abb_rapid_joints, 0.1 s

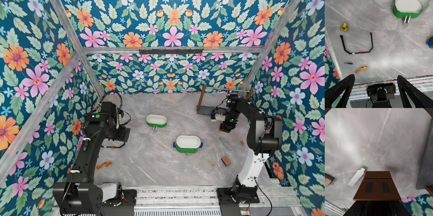R joints -5 113 88 -64 -1 -73, 373 -338 74, -1 0 -100, 93 -38 -1, 31. L joints 0 73 73 -75 3 9, 251 294 206, 25 -5 -97, -18 -98 0, 88. Camera -114 71 888, 63 0 -78, -2 -100 -1
T_ROB_R: MoveAbsJ [-5.2,113.4,87.9,-64.0,-0.8,-73.0], vmax, fine, tool0;
T_ROB_R: g_MoveTo 31.3;
T_ROB_L: MoveAbsJ [-0.2,73.1,73.1,-75.2,2.9,9.0], vmax, fine, tool0;
T_ROB_L: g_MoveTo 88.0;

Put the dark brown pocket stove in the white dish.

T_ROB_R: MoveAbsJ [0.7,108.0,87.6,-68.8,-0.7,-70.3], vmax, fine, tool0;
T_ROB_R: g_MoveTo 54.7;
T_ROB_L: g_MoveTo 87.6;
